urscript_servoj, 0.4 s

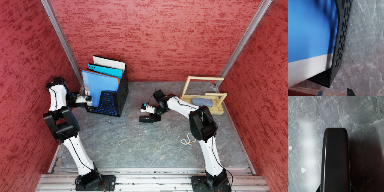R joints 30 132 103 -50 -32 -46, 371 15 43, -12 53 -84, 97 -13 -22, 24. L joints 28 126 118 -75 20 117, 432 463 131, 26 -26 -93, -96 -1 -26, 28. Camera -110 66 895, 63 -1 -78, 0 -100 2
servoj([0.5275, 2.2983, 1.7984, -0.8749, -0.5596, -0.7959]) # right
rq_move(189) # right
servoj([0.4938, 2.2023, 2.0543, -1.3006, 0.3557, 2.0461]) # left
rq_move(179) # left

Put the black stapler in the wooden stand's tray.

servoj([0.4354, 2.0266, 1.5232, -0.6192, -0.4632, -0.4733]) # right
rq_move(255) # right
